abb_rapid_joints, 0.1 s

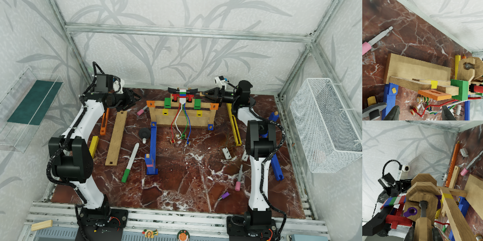R joints 4 141 105 36 -81 81, 542 -99 196, 8 100 2, 16 1 -99, 17. L joints 1 100 88 -35 31 -33, 466 216 215, 57 -51 -65, 13 -72 68, 43. Camera -155 -23 967, 57 3 -82, 6 -100 0
T_ROB_R: MoveAbsJ [4.0,140.7,105.4,36.3,-81.4,81.1], vmax, fine, tool0;
T_ROB_R: g_MoveTo 17.1;
T_ROB_L: MoveAbsJ [1.0,99.5,88.1,-35.2,31.3,-33.1], vmax, fine, tool0;
T_ROB_L: g_MoveTo 43.2;

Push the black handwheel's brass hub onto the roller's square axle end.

T_ROB_R: g_MoveTo 0.0;
T_ROB_L: MoveAbsJ [-3.1,91.0,76.5,-33.2,16.7,-28.7], vmax, fine, tool0;
T_ROB_L: g_MoveTo 43.6;
